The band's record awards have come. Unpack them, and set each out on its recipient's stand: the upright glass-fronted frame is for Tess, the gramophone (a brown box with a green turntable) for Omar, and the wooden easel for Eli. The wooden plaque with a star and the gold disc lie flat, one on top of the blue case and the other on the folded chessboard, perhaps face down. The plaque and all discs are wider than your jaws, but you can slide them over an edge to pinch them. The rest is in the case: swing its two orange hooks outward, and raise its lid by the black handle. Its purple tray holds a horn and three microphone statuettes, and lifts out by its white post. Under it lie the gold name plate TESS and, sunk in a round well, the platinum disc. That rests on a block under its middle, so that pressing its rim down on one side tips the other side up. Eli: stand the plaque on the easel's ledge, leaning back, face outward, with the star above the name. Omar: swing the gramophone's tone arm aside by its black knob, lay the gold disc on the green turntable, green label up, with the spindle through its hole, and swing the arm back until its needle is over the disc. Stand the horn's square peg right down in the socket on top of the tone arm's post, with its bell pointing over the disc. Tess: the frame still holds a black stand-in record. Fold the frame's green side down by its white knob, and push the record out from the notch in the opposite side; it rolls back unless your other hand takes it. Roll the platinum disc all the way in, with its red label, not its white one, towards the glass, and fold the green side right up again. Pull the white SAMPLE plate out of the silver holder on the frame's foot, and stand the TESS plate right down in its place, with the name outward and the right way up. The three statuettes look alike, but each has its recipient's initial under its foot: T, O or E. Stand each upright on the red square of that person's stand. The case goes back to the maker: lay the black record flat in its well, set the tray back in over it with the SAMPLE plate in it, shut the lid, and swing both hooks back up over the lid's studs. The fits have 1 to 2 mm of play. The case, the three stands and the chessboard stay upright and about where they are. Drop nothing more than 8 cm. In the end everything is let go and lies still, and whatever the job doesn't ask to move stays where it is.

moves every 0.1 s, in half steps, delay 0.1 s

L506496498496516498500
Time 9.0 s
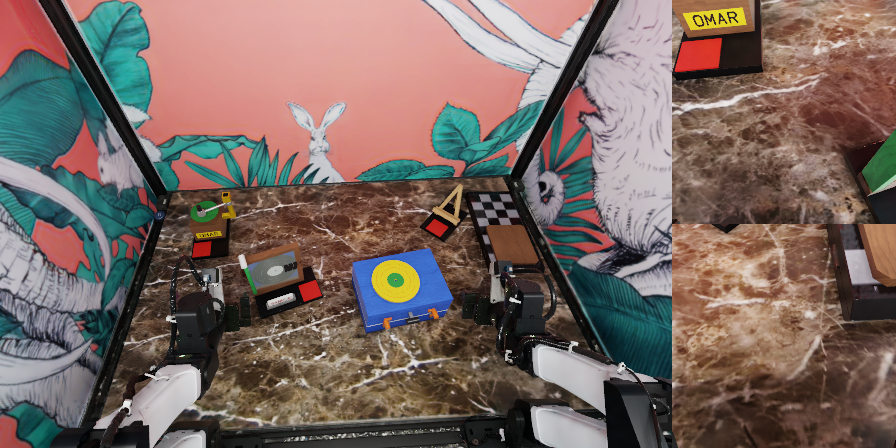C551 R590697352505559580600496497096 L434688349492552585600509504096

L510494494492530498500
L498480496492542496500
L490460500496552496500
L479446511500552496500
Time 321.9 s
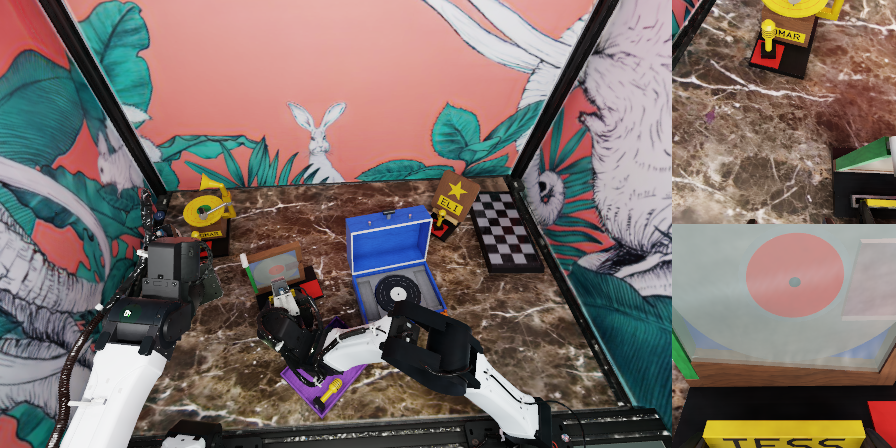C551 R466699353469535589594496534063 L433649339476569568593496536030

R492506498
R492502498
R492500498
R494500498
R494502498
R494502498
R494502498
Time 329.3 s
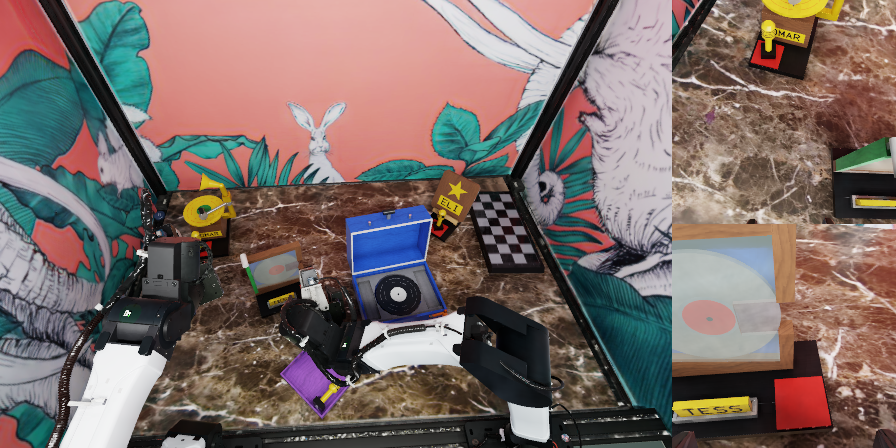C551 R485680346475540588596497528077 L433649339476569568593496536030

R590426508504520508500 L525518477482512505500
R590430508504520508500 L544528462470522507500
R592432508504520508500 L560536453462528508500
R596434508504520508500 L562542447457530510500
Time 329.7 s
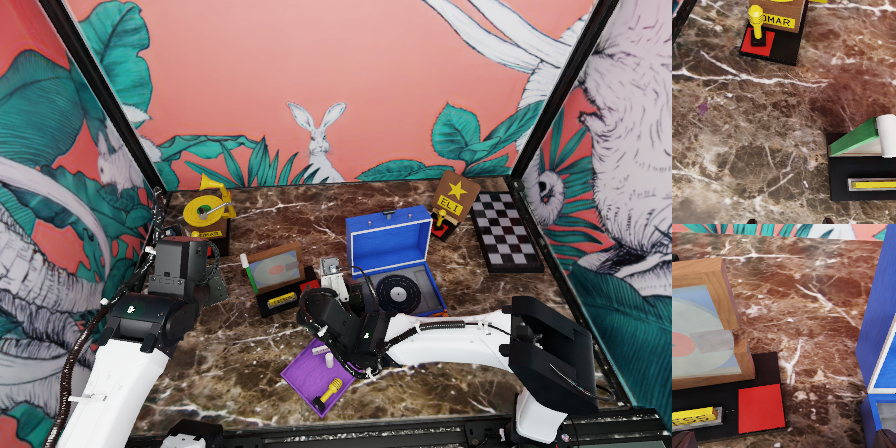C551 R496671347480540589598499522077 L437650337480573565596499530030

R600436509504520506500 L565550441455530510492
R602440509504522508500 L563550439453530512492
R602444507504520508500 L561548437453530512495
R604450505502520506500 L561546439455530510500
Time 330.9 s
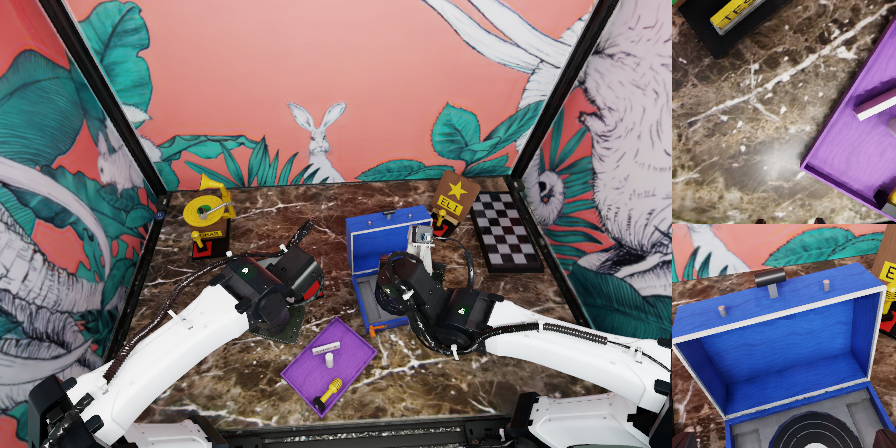C551 R536653351500542591600507497077 L473668319494598521595512470023

R590476498498512506500 L557546433455536512500
R590478496498512506500 L555548432453536512500
R590478496498510506500 L551550434455534512500
R586476496498508504500 L547552434455534514500
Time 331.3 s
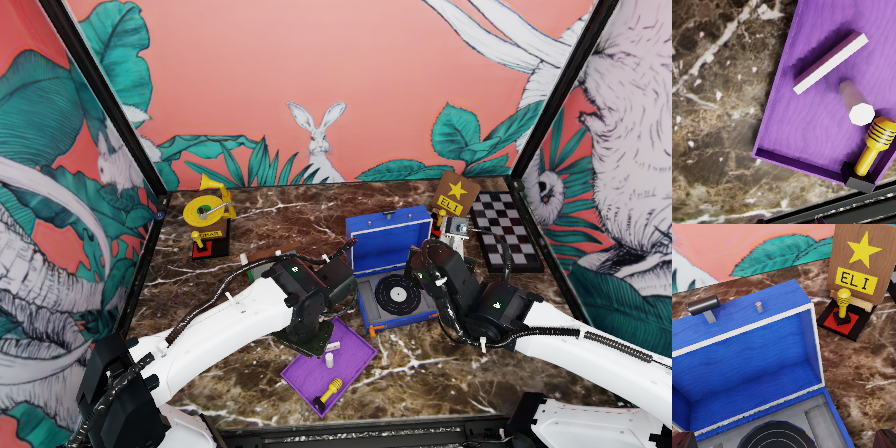C551 R550649352506543590599511488077 L484675313492600504587509452023

R584474496500508504500 L543554436457534514500
R580470498502508504500 L541554438457532512500
R578464498502510506500 L537554440459530514500
R578460500504510506500 L535554444461528512500
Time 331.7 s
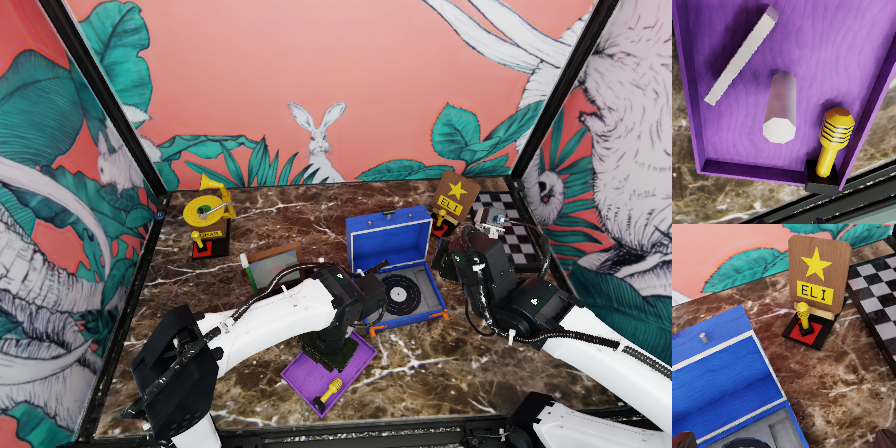C551 R564646354513544589597513479077 L494684307486598489578504438023

R578458500504508506500 L510546446469522515500
R576450499506506508500 L482536449475514517500
R548452496508500506500 L472518459481508515500
R538454496508498506500 L470510465485504513500
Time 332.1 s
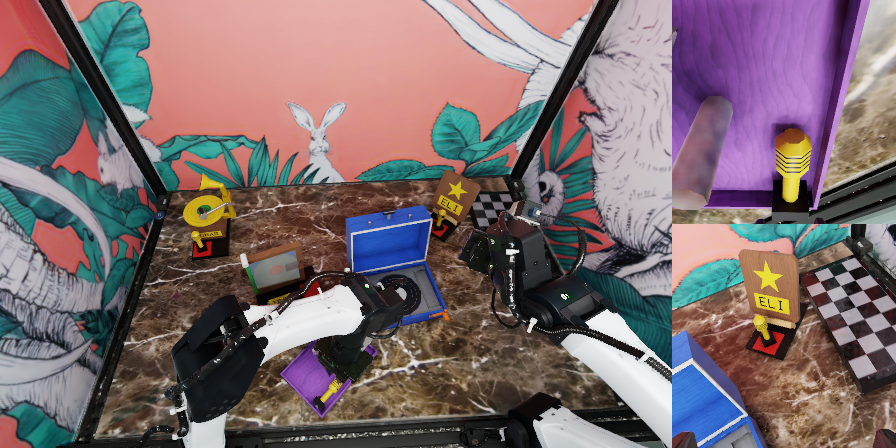C551 R579643355520547586594515469077 L499691304482596481572500430023

R534460496508498504500 L469508467485504513500
R540458498508502504500 L469508467485504513500
R528458495510500502500 L469508467485504513500
R520458497512498503500 L471508467485504513500
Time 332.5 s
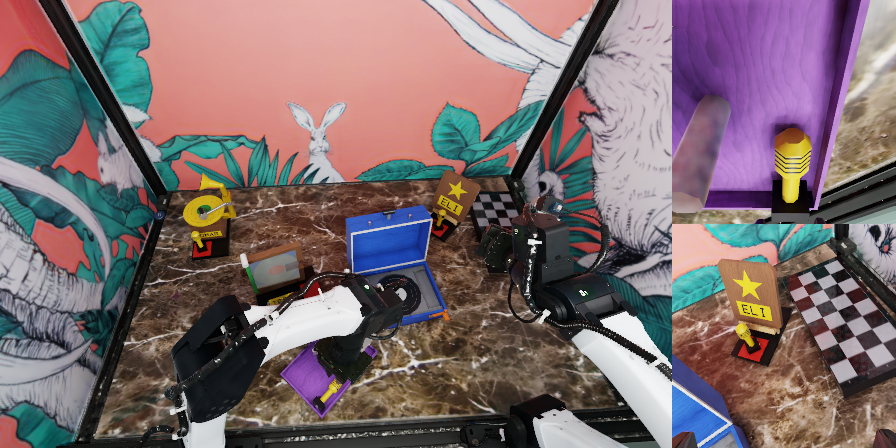C551 R585642355522549584593516466077 L498692303482596480571499430023

R520462499512500503500 L475504471487504511500
R524464499512502503500 L481500479492502510500
R520462501512502503500 L485500487494500508500
R516462501512500503500 L490500494496500506500
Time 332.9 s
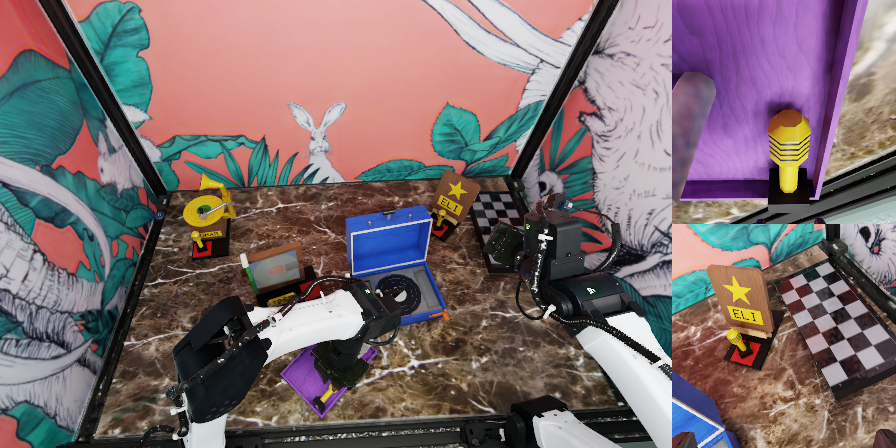C551 R589642355523550584592517464077 L496692300478595476570499429023

R516460501512500501500 L494500498
R516464501512502501500
R514466501512500501500
R508468500512500501500
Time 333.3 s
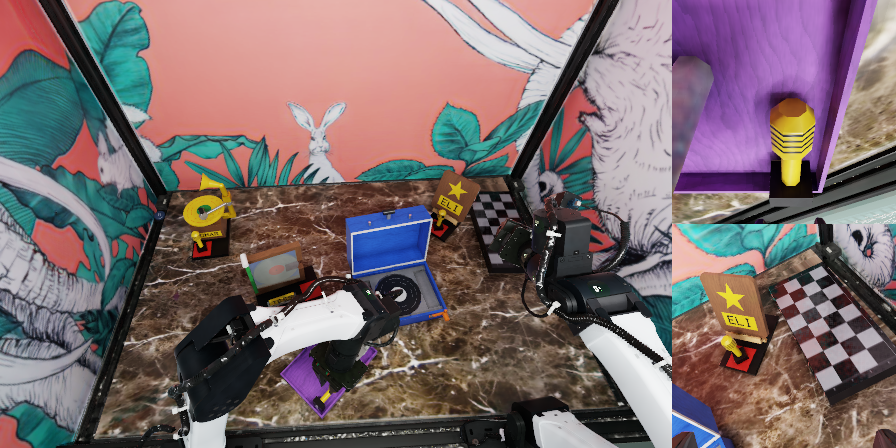C551 R592641355524550583591518463077 L495692299475593474570499429023

R506466500512498501500
R502466500512498499500
R502466500512498499500
R500466500512498499500
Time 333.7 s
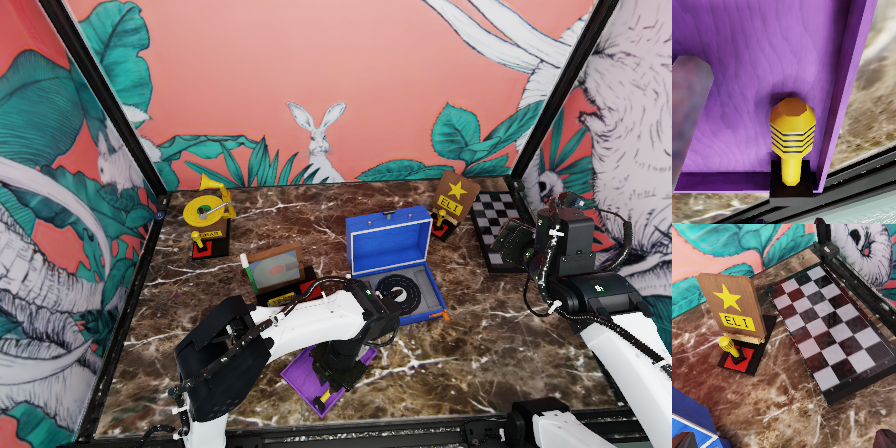C551 R592641356524550583591518463077 L495692299475593474570499429023

R500466500512500501500
R500468500512500501500
R500474500510500500500
R500482500508500500500
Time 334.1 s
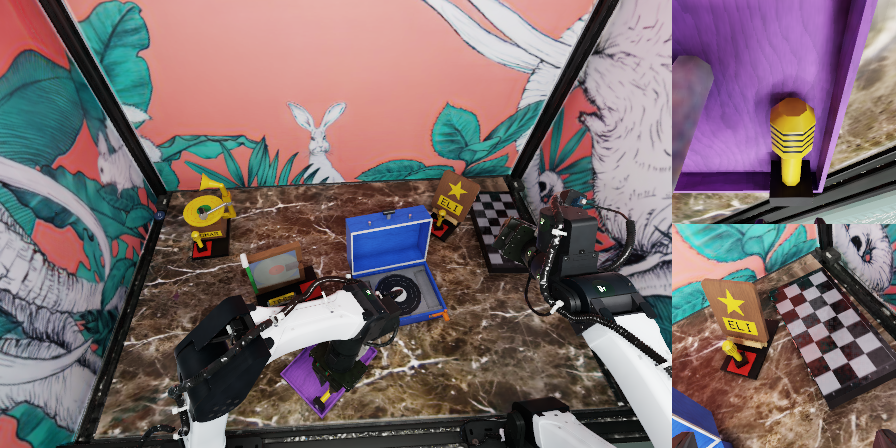C551 R592639356524548584591519463077 L495692299475593474570499429023

R500490502
R500496502
hold
hold
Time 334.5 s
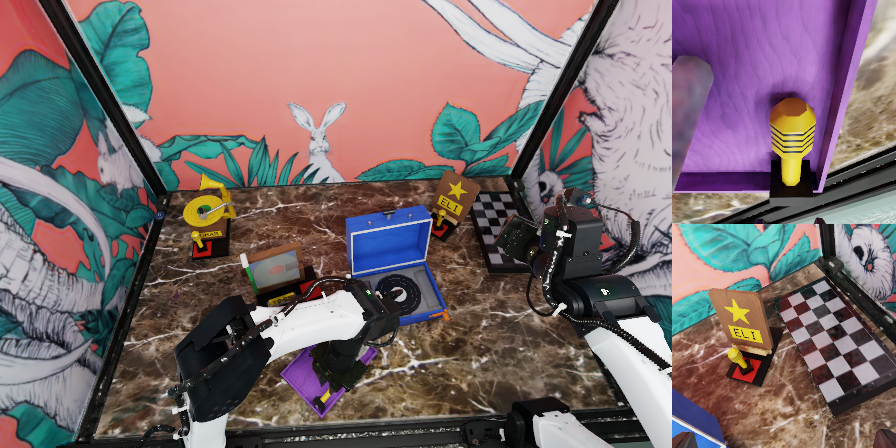C551 R592637356524545586591520464077 L495692299475593474570499429023

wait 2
L504516500502500496500
L506530500504500496500
L504534498504500496500
L500536496
L498534494
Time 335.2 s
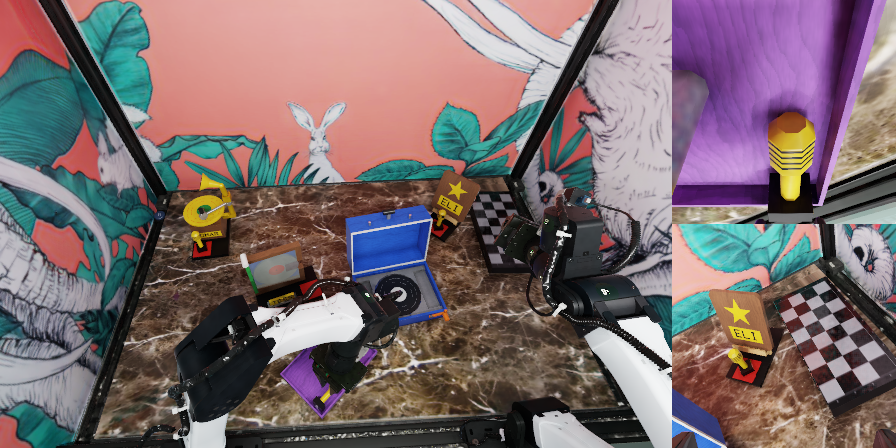C551 R592637356524545586591520464077 L495695299477594475570499429023

L496534494
L494532494
L496530496
L496528496500498502500
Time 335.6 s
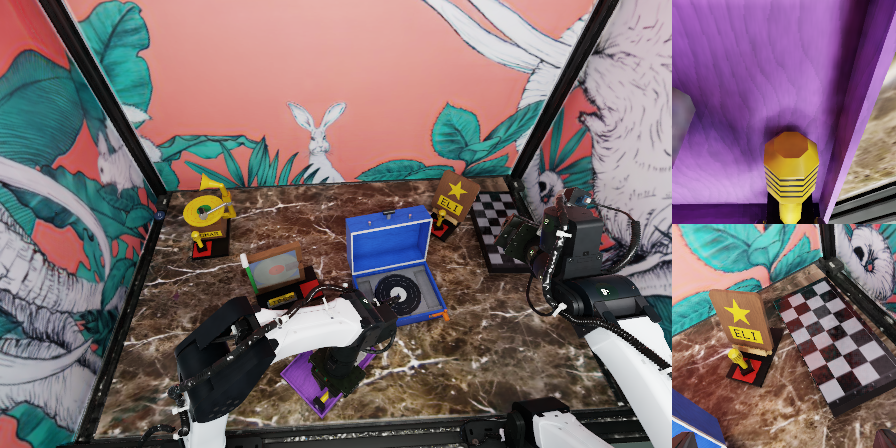C551 R592637356524545586591520464077 L494698298477594476570499428023

L496524496
L494522494
L490520492
L492516492
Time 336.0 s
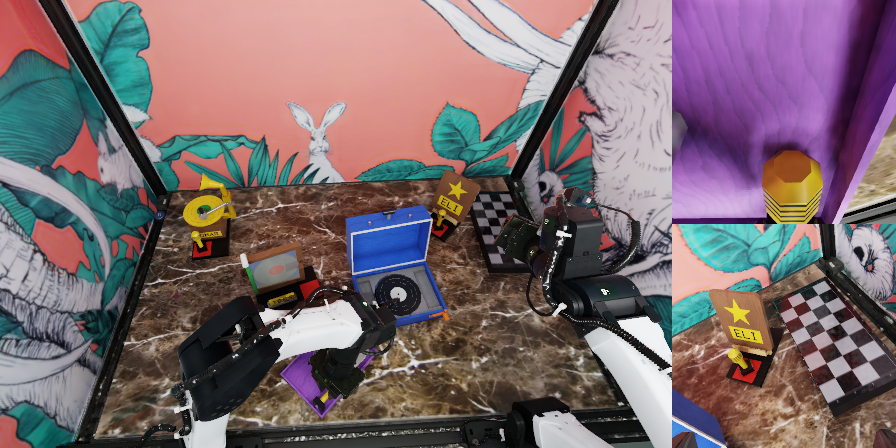C551 R592637356524545586591520464077 L494700298477594476570499428023

L494514494
L498510496
L498510496
L496508496
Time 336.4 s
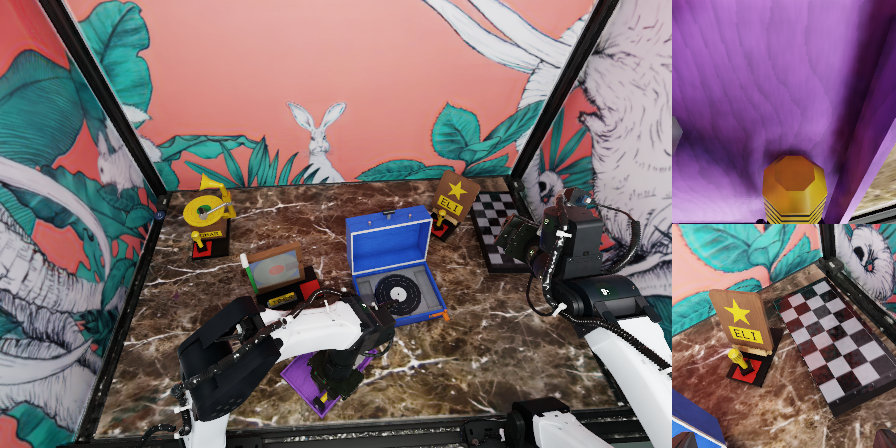C551 R592637356524545586591520464077 L494701298477594476570499428023

L496508496
L496508496
L498506498
hold
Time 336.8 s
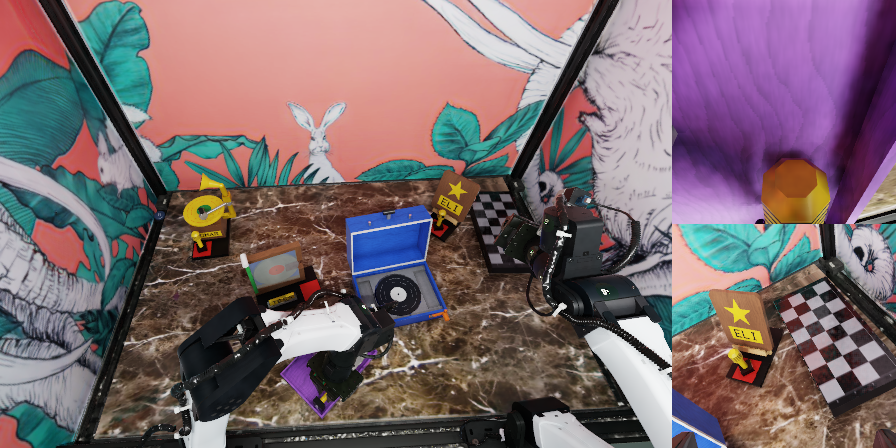C551 R592637356524545586591520464077 L493702297476594475570499429023

hold
hold
hold
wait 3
L498500500498502502478
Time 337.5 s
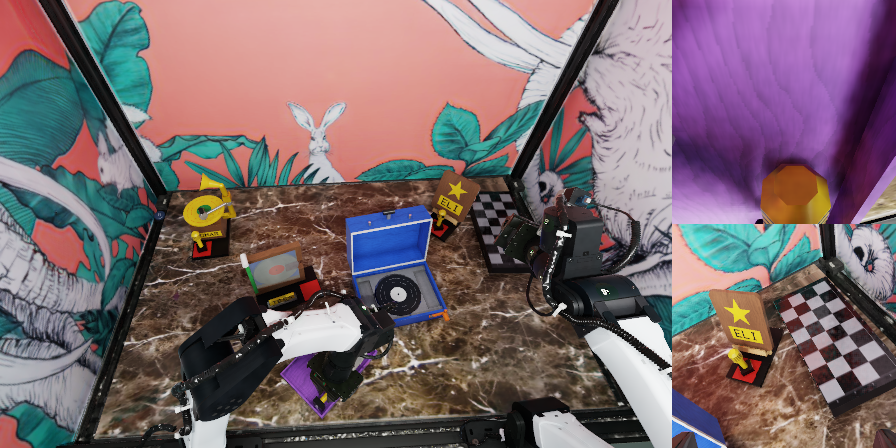C551 R592637356524545586591520464077 L493702297477594476570499429023

L498500500498502502478
L498498500500502500491
L498498500500502502491
L498500500500502502491
L496462498
L494424496
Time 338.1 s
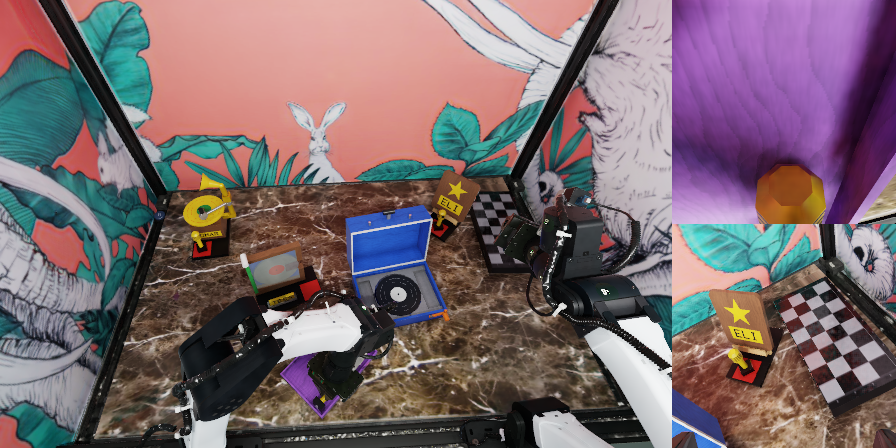C551 R592637356524545586591520464077 L493702297476594475571499429011

L498418500
L502422504504500496491
L496416508516496491491
L487404511529492489491
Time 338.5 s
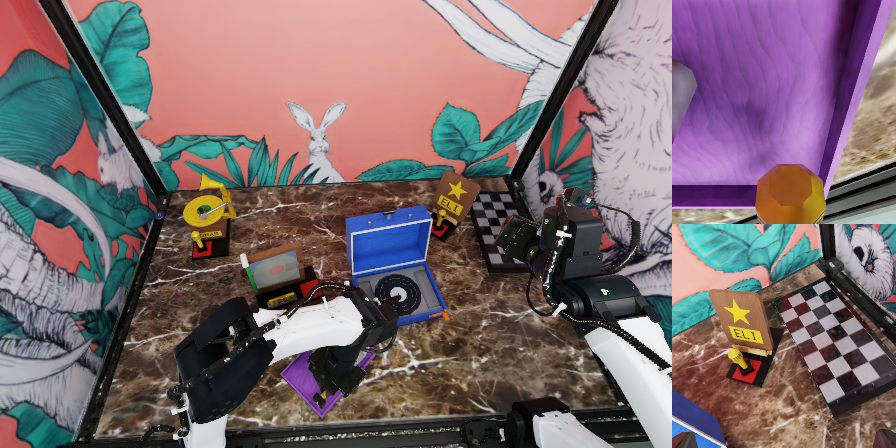C551 R592637356524545586591520464077 L494695298475594475571499429011

L489390518537490484491
L491386522541488482491
L495394532545486478491
L496402538547484476491
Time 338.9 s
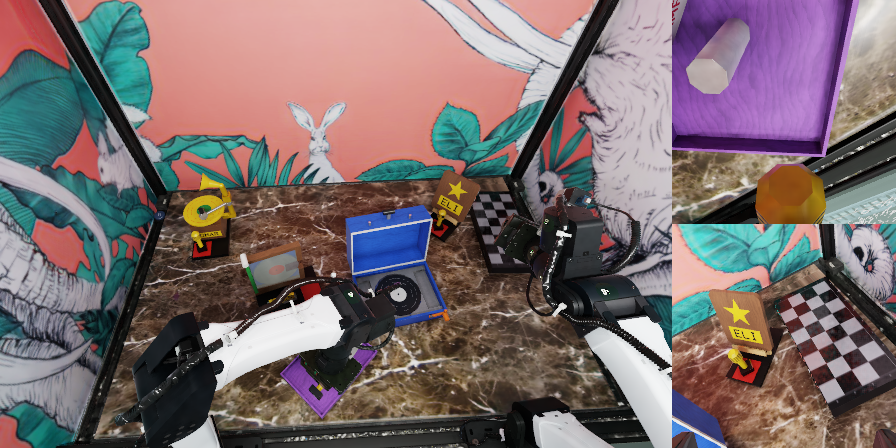C551 R592637356524545586591520464077 L492681299483598489573504432011

L496424552549484474491
L499442564551482472491
L503458576553482470491
L504470582553482468491
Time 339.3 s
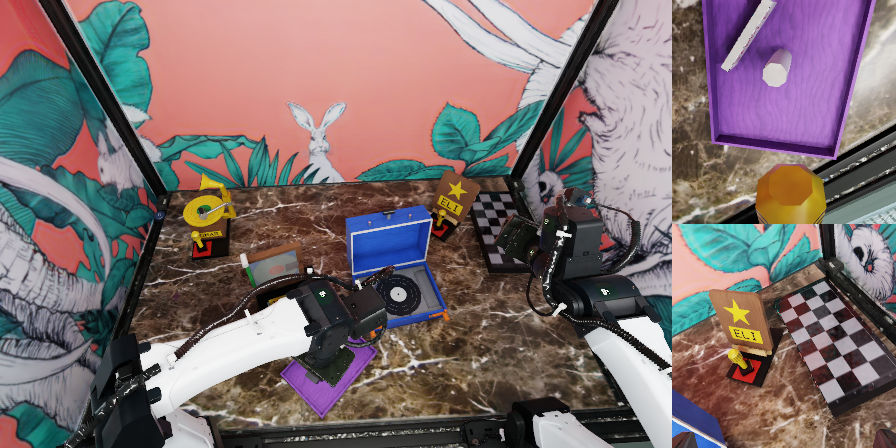C551 R592637356524545586591520464077 L491672304494599508577510437011

L506476592555480468491
L512474599560482465491
L513474603562482463491
L515474607564484461491
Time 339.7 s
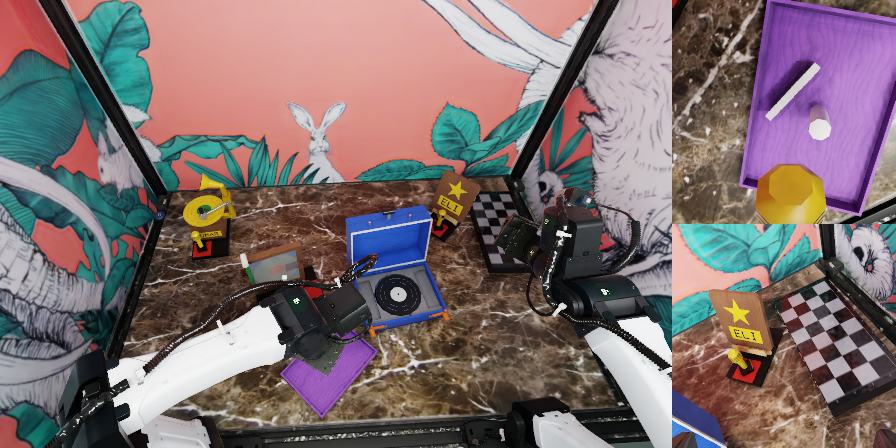C551 R592637356524545586591520464077 L489673313502596528583515446011

L517472611566484459491
L519470615566484459491
L519466619568484459491
L519460621570484457491
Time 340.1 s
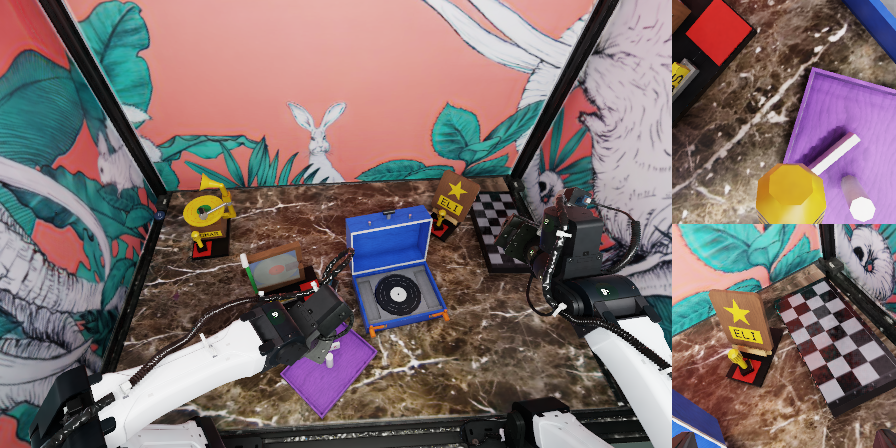C551 R592637356524545586591520464077 L487678324509587548588516456011

L517460621572484459491
L517458621572484459491
L519448621574484457491
L517442621574484455491
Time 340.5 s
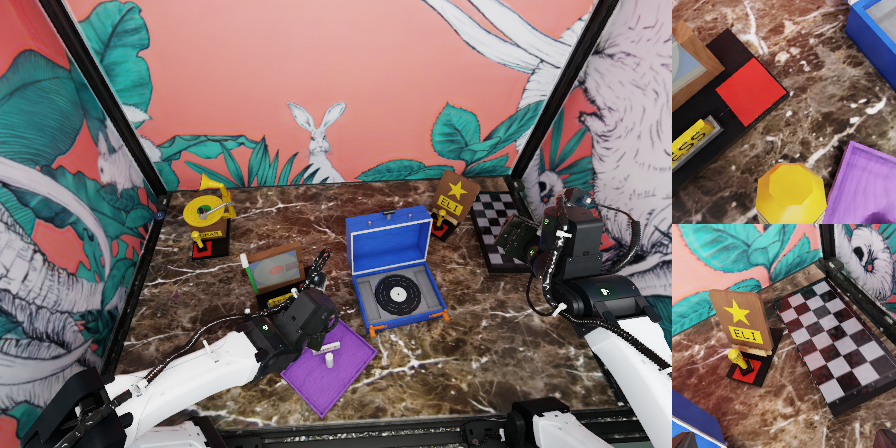C551 R592637356524545586591520464077 L485684336513574566593515465011

L511444617574484457491
L505442612576484459491
L501448600568486465491
L500448588561488469491
